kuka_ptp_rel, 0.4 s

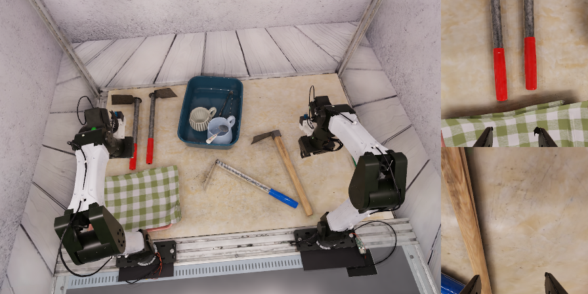R joints 1 94 70 -66 0 -9, 284 -301 99, 0 1 -100, 17 -99 -1, 55. L joints 10 81 70 -55 5 12, 325 350 168, 40 -3 -92, -6 -100 1, 44. Camera -127 45 960, 48 -2 -88, -8 -100 -2

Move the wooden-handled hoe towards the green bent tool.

R: PTP_REL {A1 8.54, A2 -0.17, A3 0.58, A4 -0.37, A5 0.05, A6 4.74}
R: GRIP(55.7)
L: GRIP(43.9)
